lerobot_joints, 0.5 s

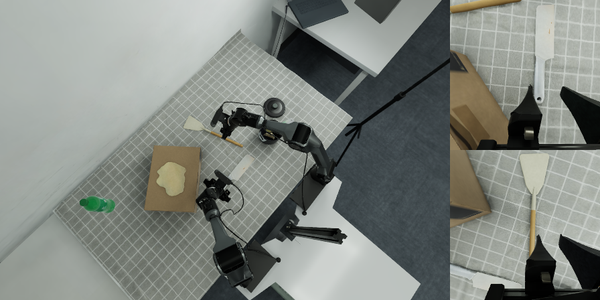R joints 15 125 -103 1 53 -2, 489 -149 77, 29 10 -95, 33 -95 0, 37. L joints -23 104 -64 -31 46 83, 306 77 65, 2 -41 -91, -100 -5 0, 54. Camera 184 188 1273, 18 -20 -96, -74 -67 0
{"right_j1.pos": 15.3, "right_j2.pos": 125.5, "right_j3.pos": -103.0, "right_j4.pos": 0.9, "right_j5.pos": 53.5, "right_j6.pos": -2.1, "right_grip.pos": 37, "left_j1.pos": -23.0, "left_j2.pos": 103.9, "left_j3.pos": -64.0, "left_j4.pos": -30.6, "left_j5.pos": 46.3, "left_j6.pos": 83.3, "left_grip.pos": 54}

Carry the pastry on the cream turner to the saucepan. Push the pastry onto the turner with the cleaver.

{"right_j1.pos": 17.4, "right_j2.pos": 134.0, "right_j3.pos": -115.8, "right_j4.pos": -1.1, "right_j5.pos": 53.3, "right_j6.pos": 3.5, "right_grip.pos": 42, "left_j1.pos": -23.1, "left_j2.pos": 104.2, "left_j3.pos": -64.0, "left_j4.pos": -31.0, "left_j5.pos": 46.0, "left_j6.pos": 83.4, "left_grip.pos": 54}
